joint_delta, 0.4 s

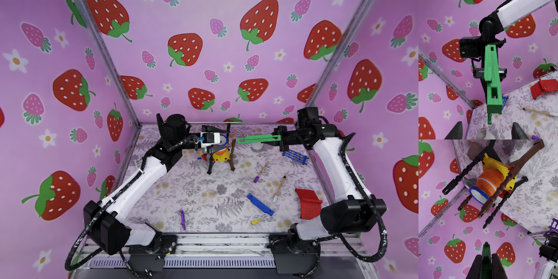R joints 1 86 92 -64 -46 85, 341 -179 317, 37 72 -58, -80 -7 -59, 10. L joints -30 78 74 0 54 40, 264 -5 416, 8 -100 -3, -81 -5 -59, 47. Camera -124 55 882, 64 0 -77, 0 -100 -1

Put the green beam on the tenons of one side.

R510498477540476533490 L500500500500501500499
